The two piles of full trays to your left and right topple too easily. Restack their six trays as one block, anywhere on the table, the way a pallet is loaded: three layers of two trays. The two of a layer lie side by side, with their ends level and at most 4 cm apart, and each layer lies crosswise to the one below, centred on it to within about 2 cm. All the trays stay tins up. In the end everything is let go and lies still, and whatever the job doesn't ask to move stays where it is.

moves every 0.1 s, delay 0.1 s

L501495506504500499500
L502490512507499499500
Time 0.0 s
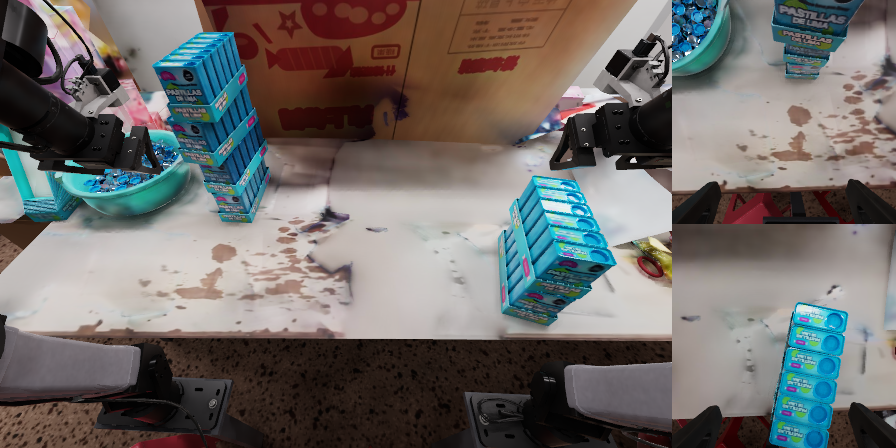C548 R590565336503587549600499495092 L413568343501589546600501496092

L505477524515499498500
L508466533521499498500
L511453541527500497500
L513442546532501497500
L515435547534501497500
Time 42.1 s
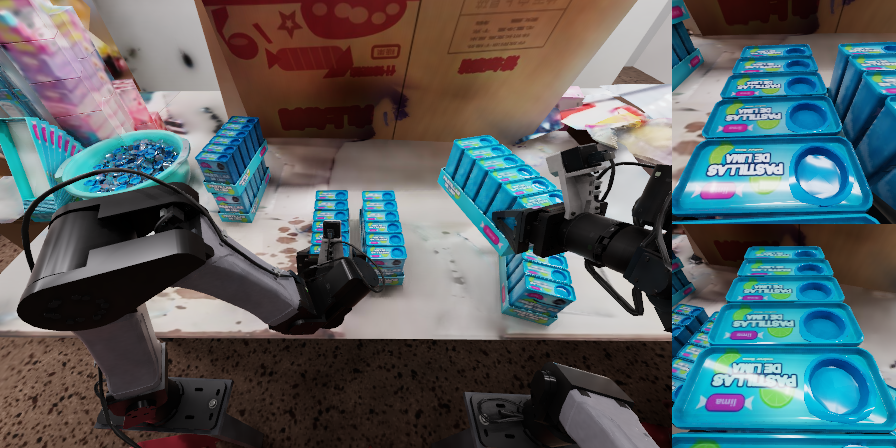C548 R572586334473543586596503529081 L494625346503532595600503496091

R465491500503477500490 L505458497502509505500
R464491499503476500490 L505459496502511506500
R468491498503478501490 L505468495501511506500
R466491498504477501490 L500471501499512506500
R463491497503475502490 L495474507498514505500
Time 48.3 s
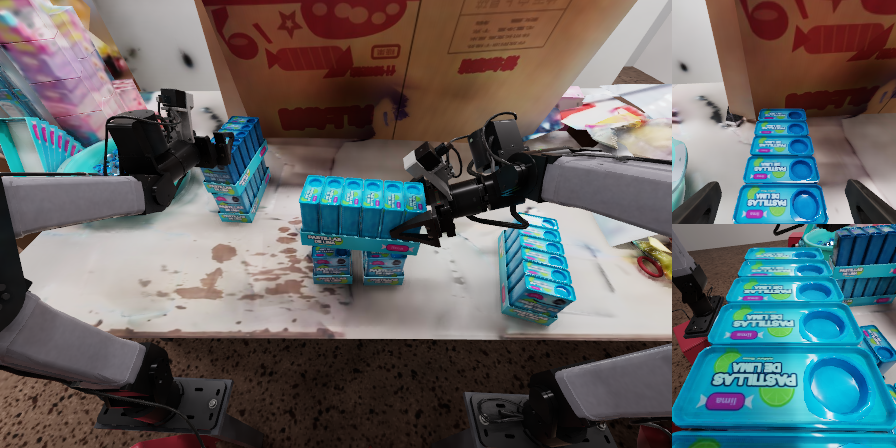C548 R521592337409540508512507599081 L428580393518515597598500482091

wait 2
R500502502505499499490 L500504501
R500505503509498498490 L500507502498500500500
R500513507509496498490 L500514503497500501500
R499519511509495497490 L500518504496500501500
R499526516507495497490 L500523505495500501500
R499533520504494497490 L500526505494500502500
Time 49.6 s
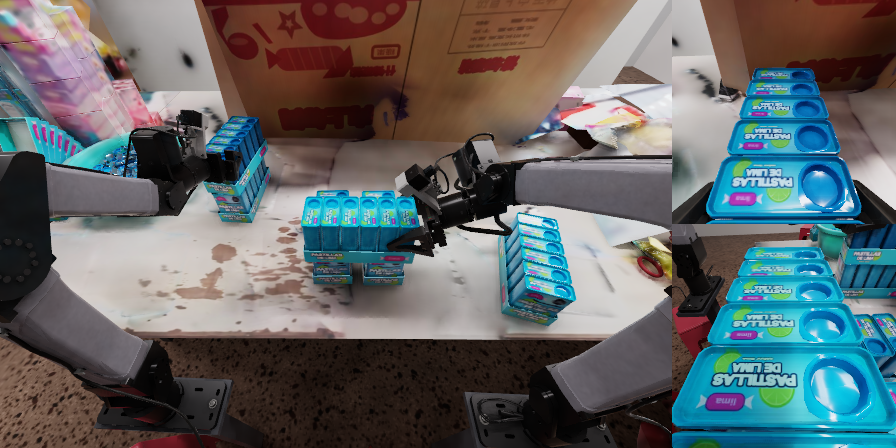C548 R521603339409542502503501600081 L428598396518529594598499482091

R500511510 L501520503495500501500
R501510509 L500511502
R501510509 L500505501
R501510508
R501510508
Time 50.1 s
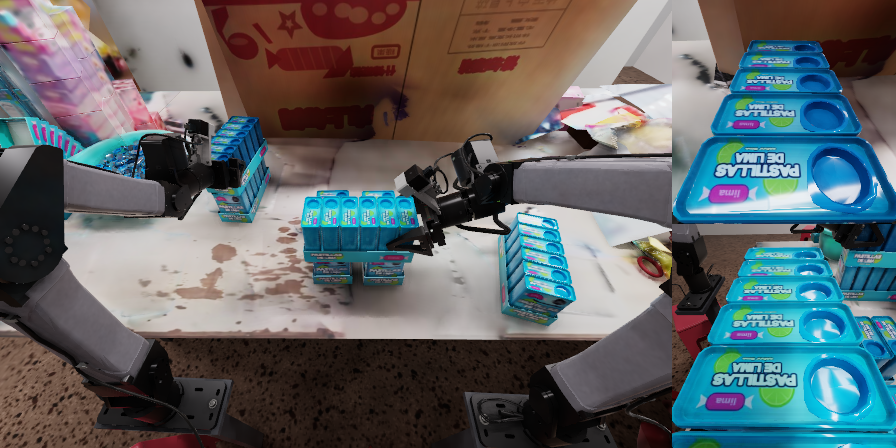C548 R520603340409541502502500600081 L428602397518533593598499482091

R503517506497502495490
R506523503495503492490
R507527500494504490514 L500505499499500501470
R509532499493504488512 L501508498497500501470
R510524501491508487510 L502500496496500500481
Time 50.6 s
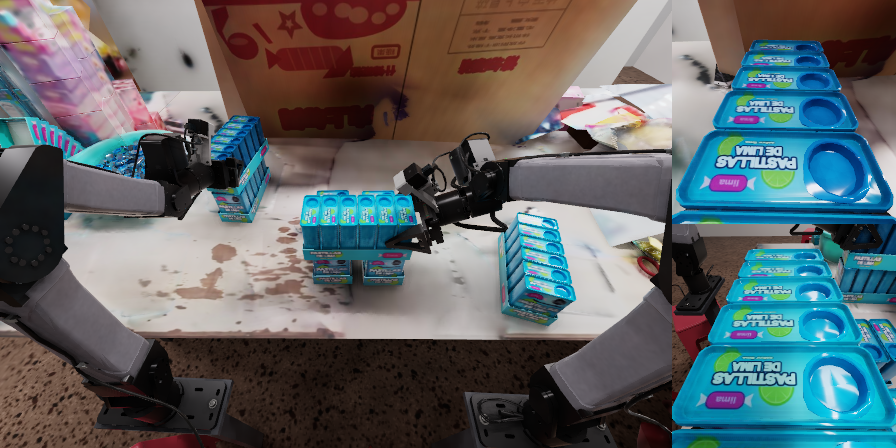C548 R520604341409541501501500600086 L428602397518533593598499482081

R511513502491511487500 L502491495494500500481
R515493504491519487500 L502474497497500500481
R519475506493525486500 L502458498501500500490
R522463504495529488500 L502462497503500500490
R524464503495530489500 L502465497505500500490
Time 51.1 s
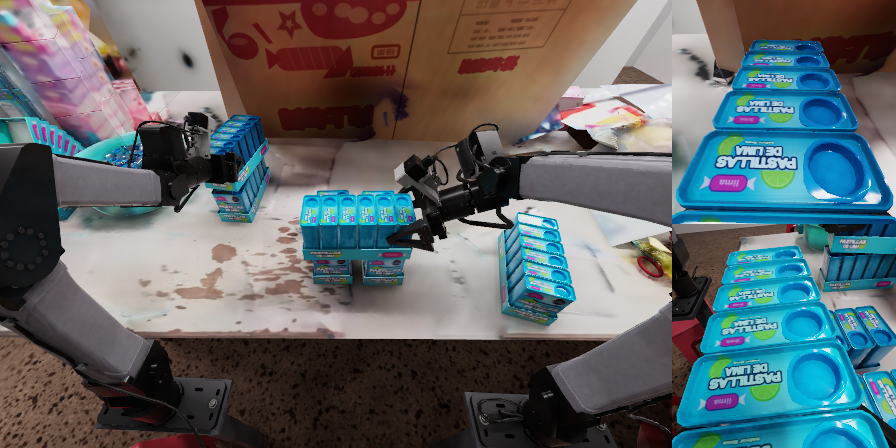C548 R523596342412546513517503599091 L428600398518539590598498482081

R523478504494527490500 L502467498507500500490
R528485504493528491500 L502468498508500500490
R533488502493530491500 L502468498508500500490
R543493499494533491500 L502468498508500500490
R551499499495534491500 L501469499509500500490
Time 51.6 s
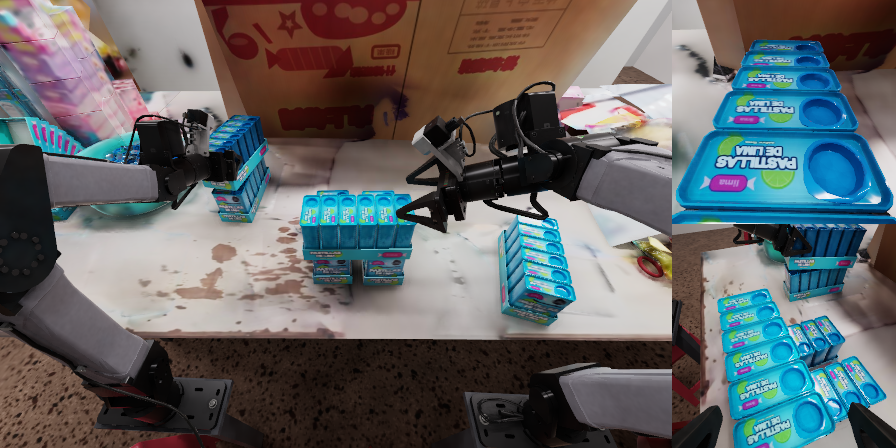C548 R528582342419547533538500592091 L428599397518541590598498482081

R557514499492535490500 L501471502510500499490
R559528499489536490500 L501473505510500499490
R559535498487536491500 L501475506510500499490
R560535498488536492500 L500478506509500500490
R559534497489536492500 L500480507509500500490
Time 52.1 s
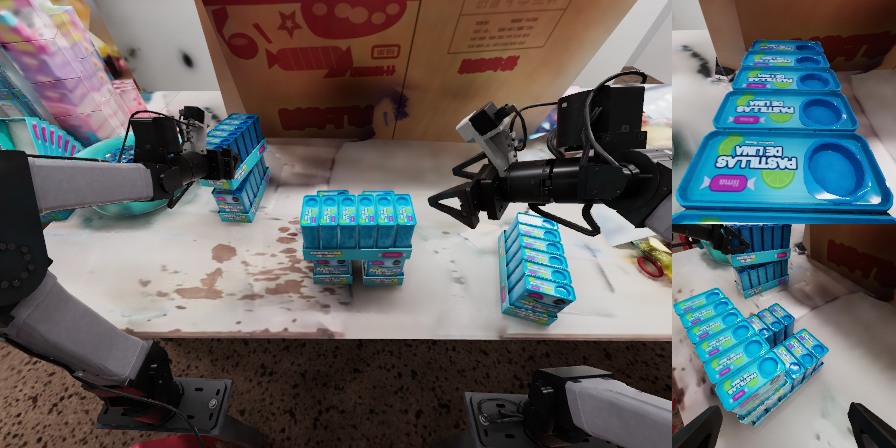C548 R544578341436549559566498575091 L427597395517541590598498482081

R558534496490536493500 L500482507508500500490
R557535495490536493500 L500484506507500500490
R557535495490536494500 L500487505506500500490
R558534495491536494500 L500491503504500500490
R559534494491536495500 L500494502
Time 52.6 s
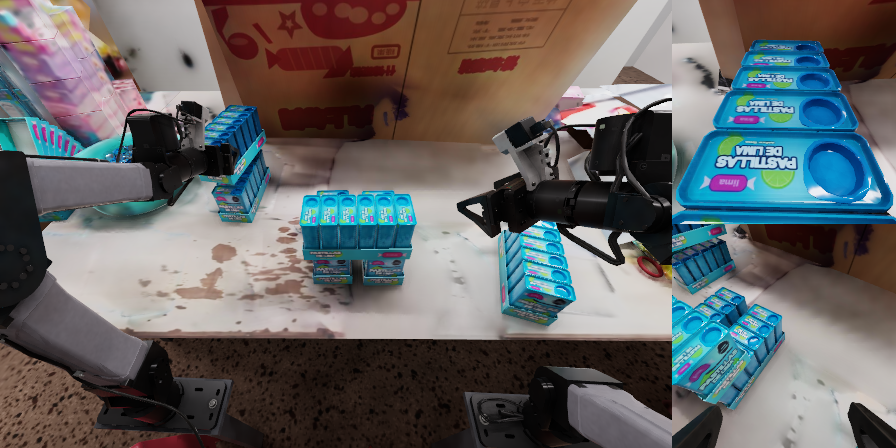C548 R561584340461555574589499546091 L427593397517535592598499482081

R559534493492536495500 L500497501
R559532492492536496500
R558531492493536496500
R559529492494536496500
R559528491495536495500
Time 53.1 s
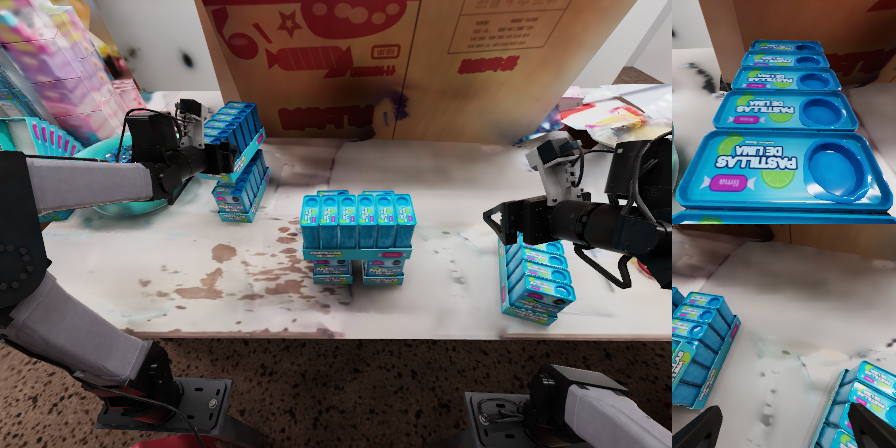C548 R577592338486561578599502516091 L428592397517534592598500482081

R557525491496535495500
R546519492497529495500
R542517492498526495500
R539516492498524495500
R539516491497524495500
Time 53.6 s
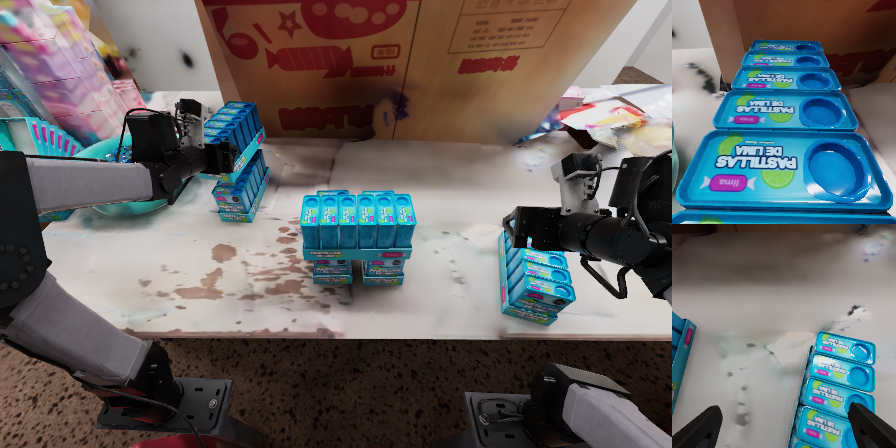C548 R588598337504563577600503492091 L428592397517534593598500482081

R536515491497522495500
R533514491497520495500
R530517491497518496500 L500502499
R529518491496517496500 L500502499
R528518491496517496500 L500502499
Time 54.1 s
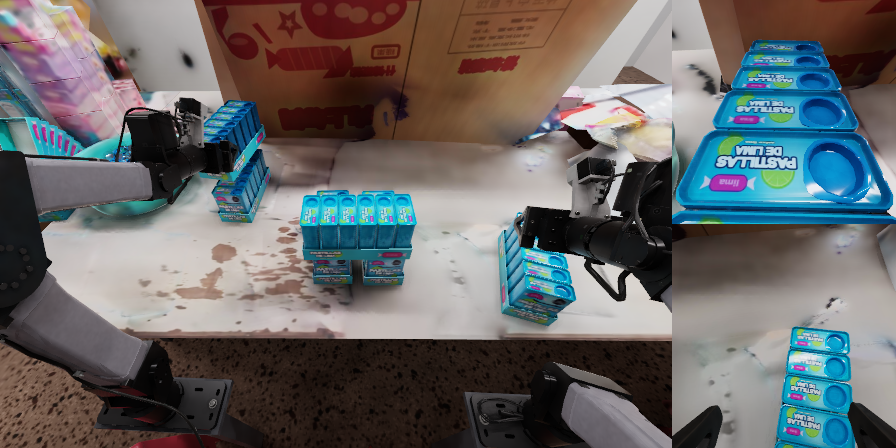C548 R593599336512564576598504481091 L427592397517533593598500482081

R526516491496516495500 L500502500
R523515491496514496500 L500502500
R522515491496513496500 L500502500
R521515491496512496500 L500502500
R519514492496512495500 L500502500
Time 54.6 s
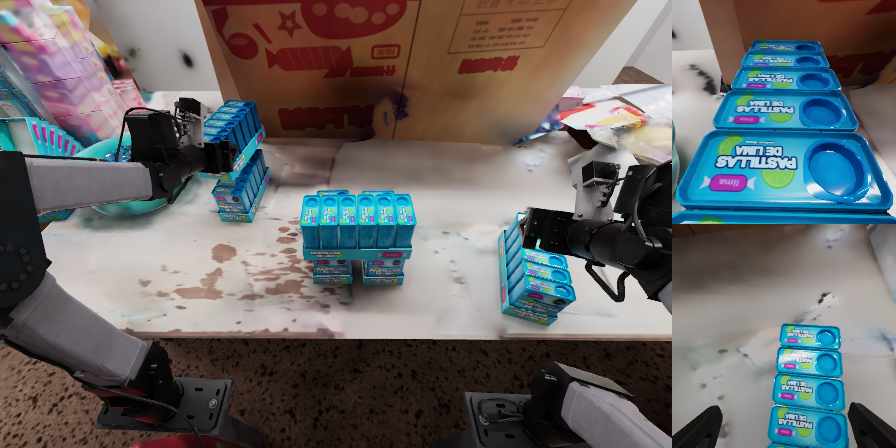C548 R595600336515564575597504477091 L427591397517533593598500482081

R518514492497511495500 L500503499
R518513492497511495500 L500502500
R518513492497511495500 L500502500
R517509493497510495500
R515503495498508495500
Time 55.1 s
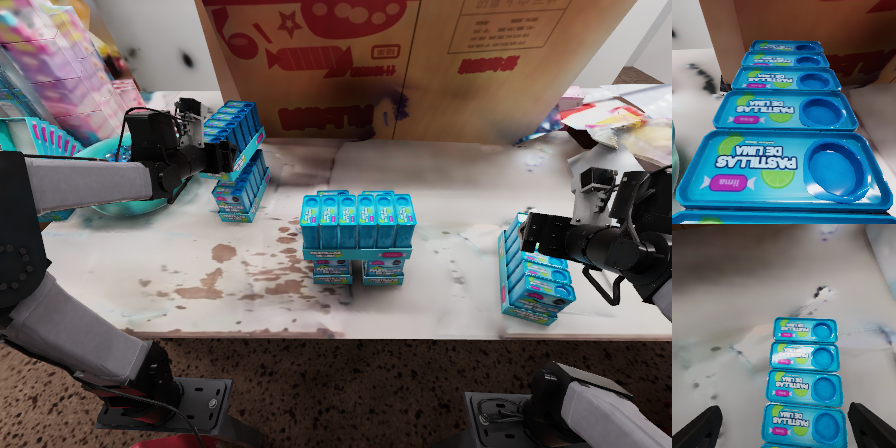C548 R596604335518566573596503473091 L427592397517534592598500482081

R512501496499507496500
R509501497499505497500
R506501497499503498500
R503500498
hold
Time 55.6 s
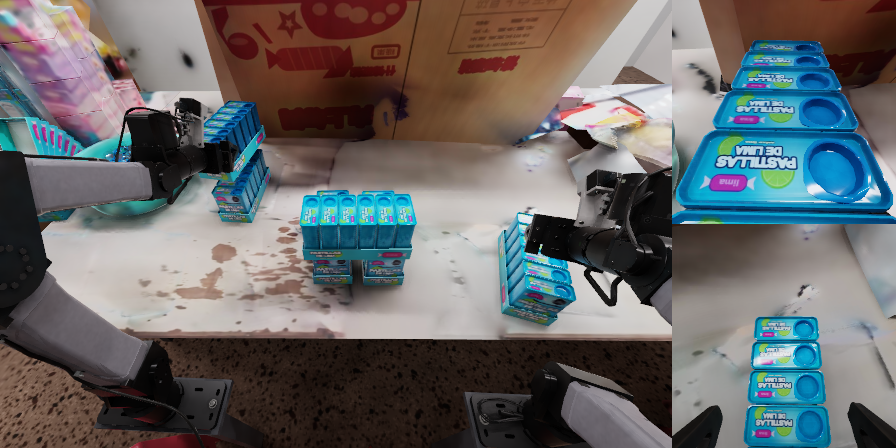C548 R600604334525566571594499467091 L427592397517534592598500482081

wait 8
R499504500498499501500 L506501498499504500490
R500507501497500502500 L512500496497507499490
R501514501494500503500 L524494493497514499490
R501521502492500504500 L535488490497520499490
R500525501490499504500 L546482486499526499490
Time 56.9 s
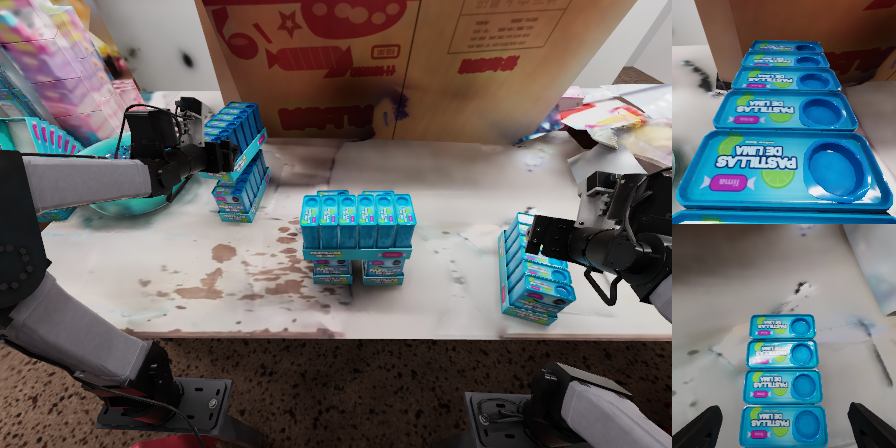C548 R601607334525569568594499466091 L430591397522536590597498477081

R499526501490499504500 L553479483500529500490
R499520501492499503500 L545482483501526500490
R499522500491499503500 L546485481501526500490
R499524499490499504500 L546488479500527500490
R498519499492499503500 L538493481500522500490
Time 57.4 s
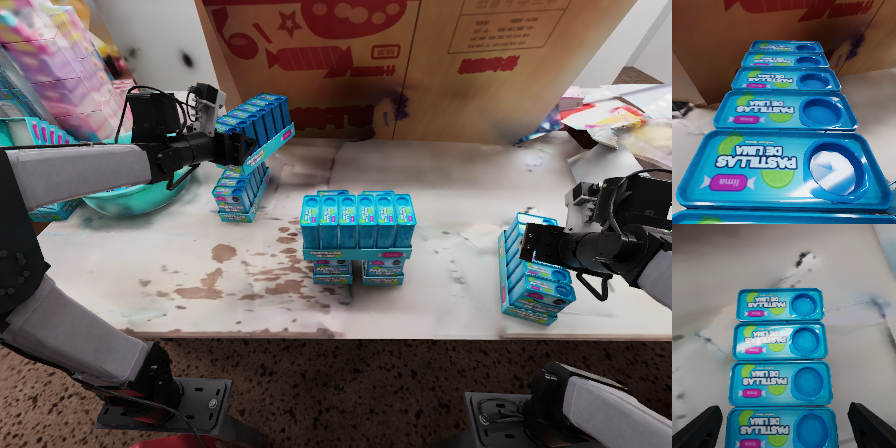C548 R601615334522577559594499466091 L444585394545535582588497453081

R498521499492500503500 L542495478500525500490
R498522498491500503500 L545498475499527499490
R497520498492500503500 L537500478499523500490
R497518498493499503500 L541502476498525499490
R497516498494499502500 L544506473497527499490
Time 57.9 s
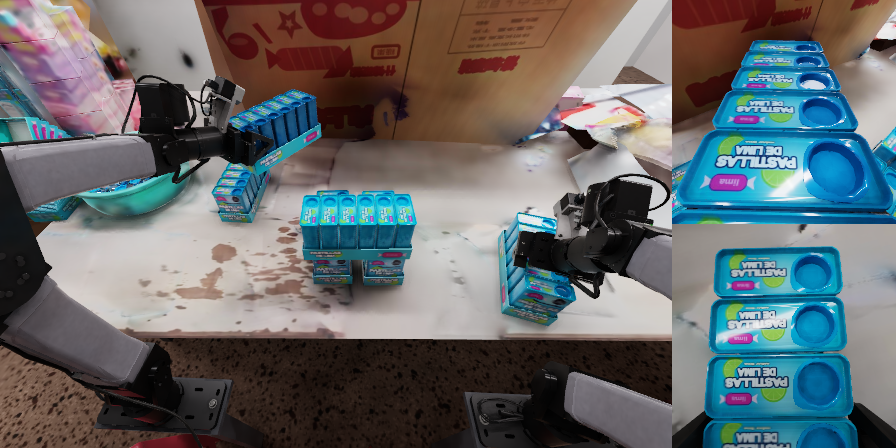C548 R600621334519583552594499466091 L457581390562533571576499434081

R497515498494499502500 L536509477496523499490
R496511499496499502500 L540513475495526499490
R497507499 L543518473494528500490
R498506499 L535521477493523500490
R497506499 L539524473491525500490
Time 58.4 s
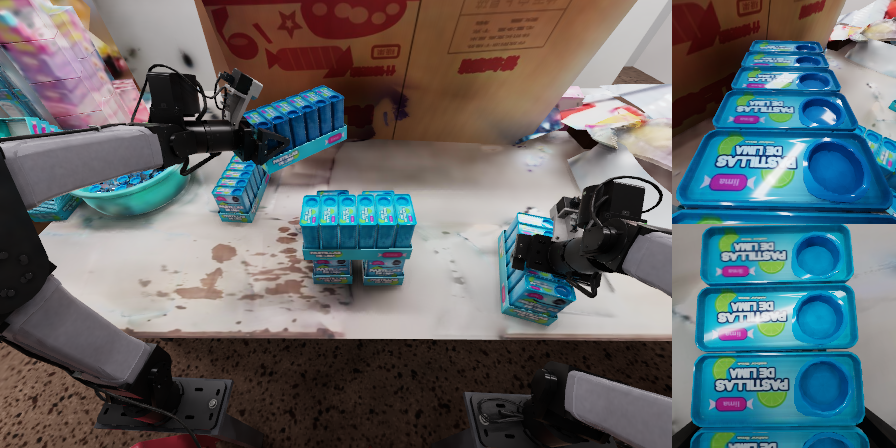C548 R600624333518585550594499466091 L470577384577531556558501419081

R497506499 L540525470491528500490
R497505499 L533524475491523500490
R499504500 L536526471491526499490
R499502500 L538528467490528499490
R498503497498500500471 L542531467491531499490
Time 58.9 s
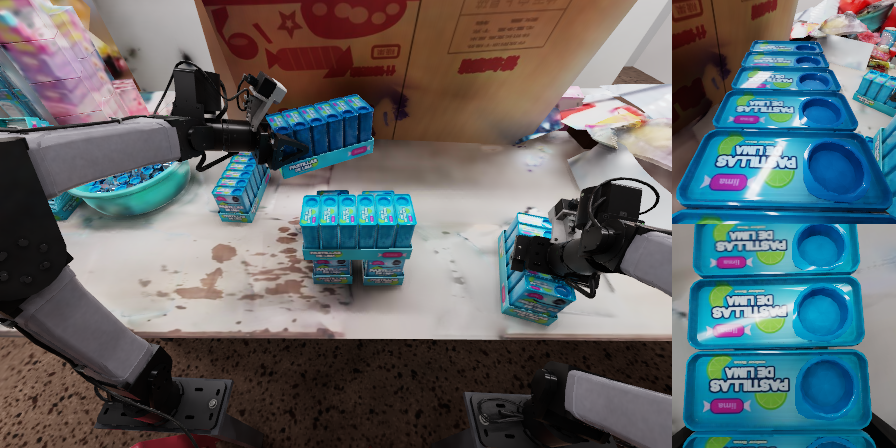C548 R600625333518586548594499466091 L481578380587532538539502408081

R497504495497500501471 L543535464491532499490
R497494492495501501482 L535537465490528499490
R497485490494500501482 L526537468489524499490
R496483489494500501482 L516531473489518499490
R498478493497500500490 L509526477489514499490
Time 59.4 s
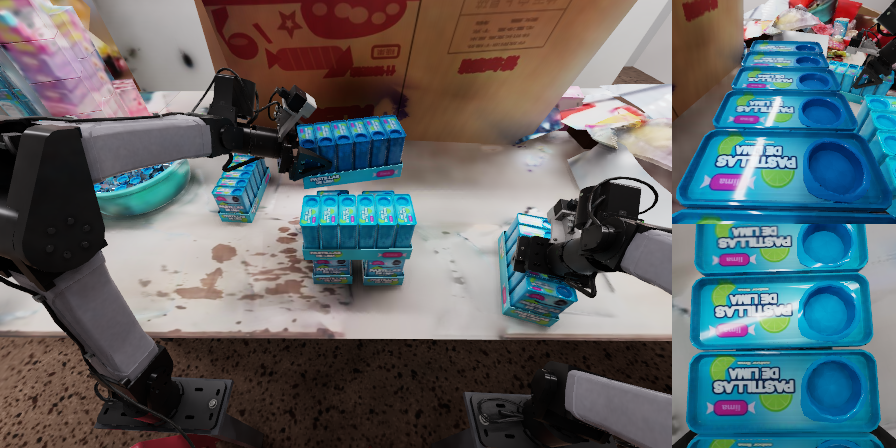C548 R599625332516588545594500467081 L494584375593533517517505402081

R500475499 L506522479488512498490
R502472503502501498490 L506521480488511498490
R503470506504501498490 L506522480487511498490
R505469510506501497490 L506523480486510499490
R506467512508501496490 L506523480486510499490
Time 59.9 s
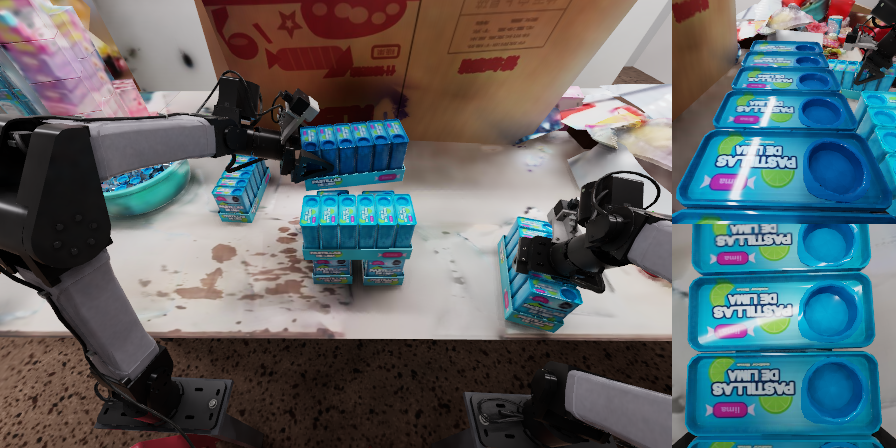C548 R598623329514590540594500467081 L494584375593533516515506401081

R507465515509501496490 L506523479486510499490
R508463516510501495490 L506524479486510499490
R508463517511501495490 L506524479486510499490
R507466516511501495490 L505524479486510499490
R507468514510501496490 L505523480486510499490
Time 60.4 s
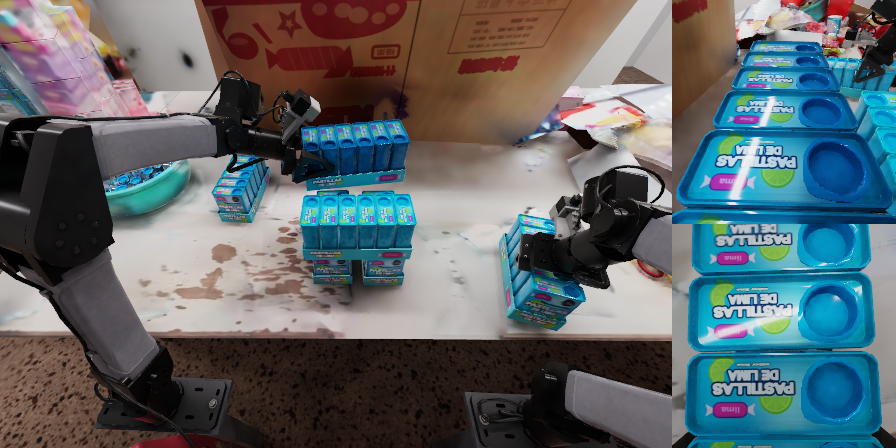C548 R598621329514590540594500467081 L495584375593533516514506401081

R507469514510501496490 L504523480486510499490
R507469514510501496490 L504521480487509499490
R507469515510501496490 L502513482489507498490
R506472514509501496490 L501505485492505498490
R505481510507501497490 L500501488495504498490
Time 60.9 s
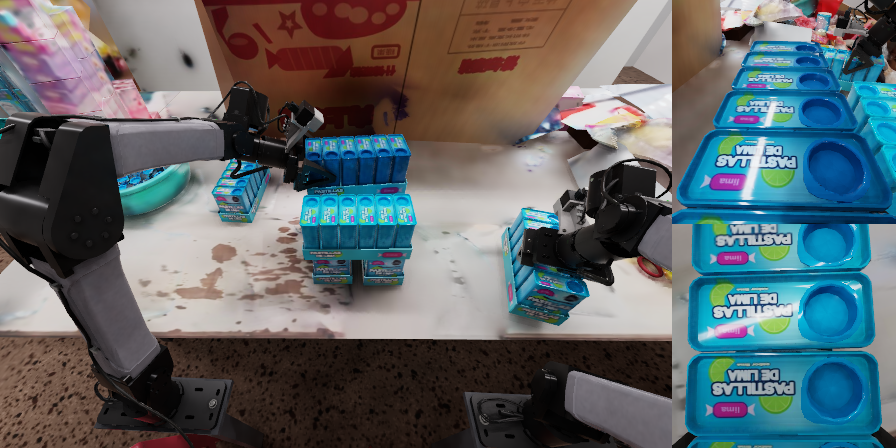C548 R599617331515588544594500467081 L496590372594534508509498400081

R503493504503501498490 L500502492496502499490
L499503495
L499503497
L499504498
L499503499
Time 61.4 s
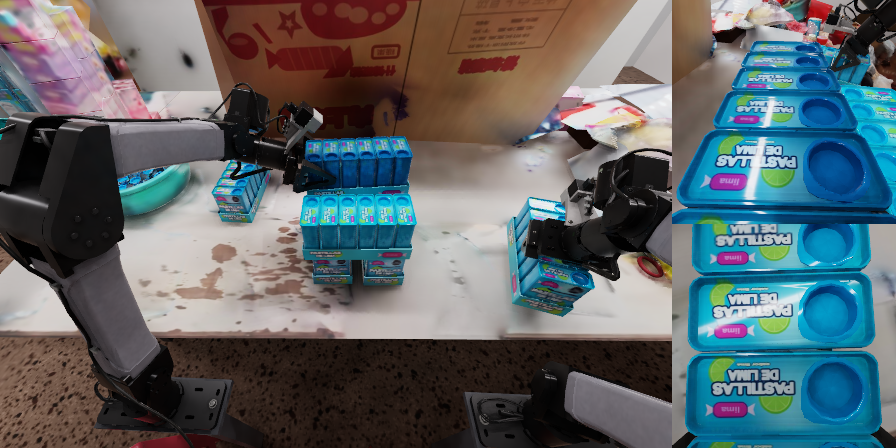C548 R600614333518586547594499466081 L496590370594532504506495400081

hold
hold
hold
hold
hold
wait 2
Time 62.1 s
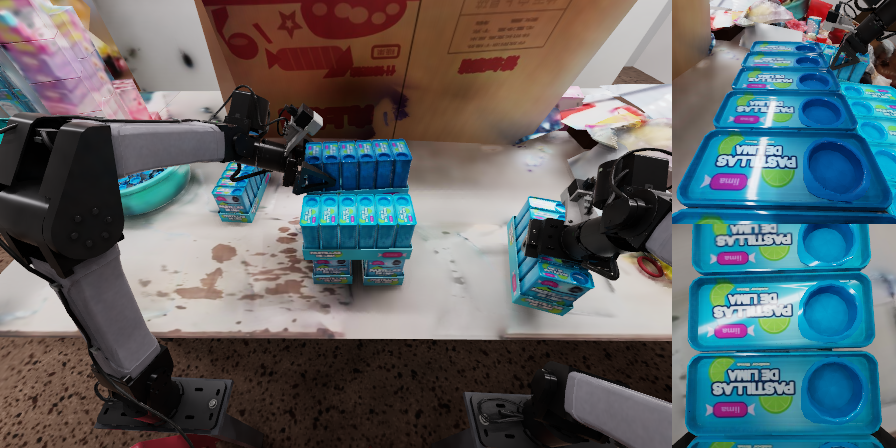C548 R600613333518586548594499466081 L496590369594533504506494400081

R500502500
R499502499
R499502499
R499503499
R500503498
R500503499
R500502499
hold
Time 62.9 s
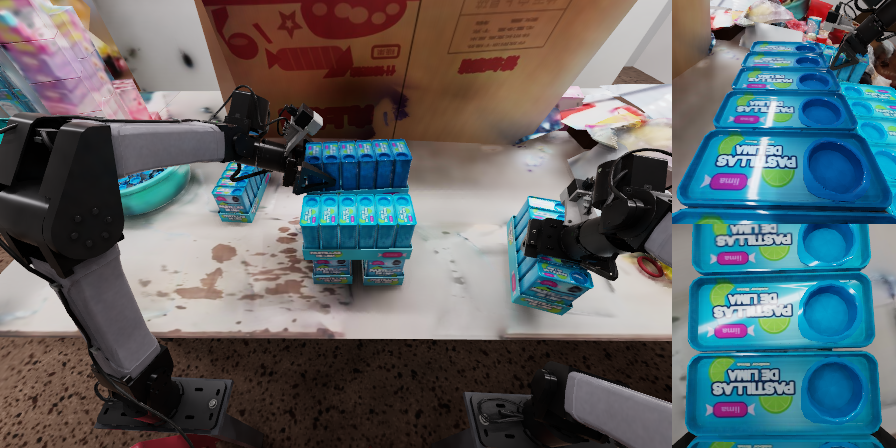C548 R600614333518586548594499466081 L496590369594533504506494400081

hold
R497497498 L500502500504501500490
R494492498499502500490 L501505500507502500490
R486480499500501500490 L503511502508504499490
R479468501501500499490 L504514504508505499490
R483466500 L505512506507505498490
R484459502504501498490 L505518507505505498490
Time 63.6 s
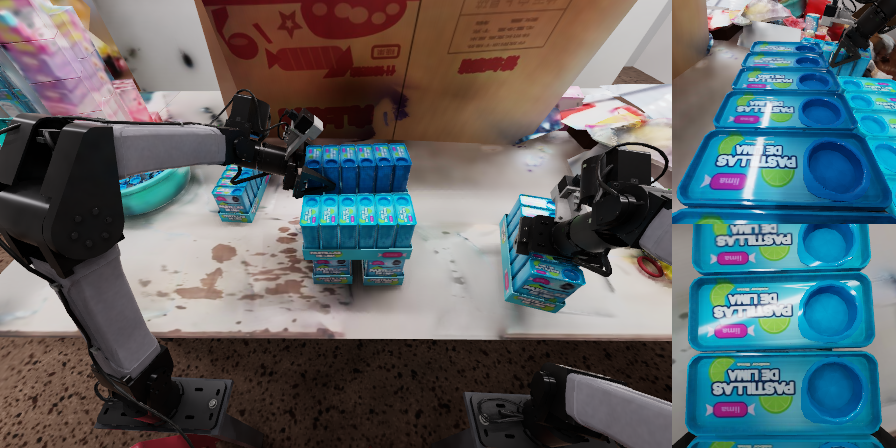C548 R593609335517586549595499469081 L496592369594533503504498400081

R483459501503501498490 L505523507503505499490
R479457500502499497490 L506525506502506498490
R485466499 L505519504502506498490
R487467498501501498490 L504515504502505498490
R486467497499501497490 L504512503502505498490
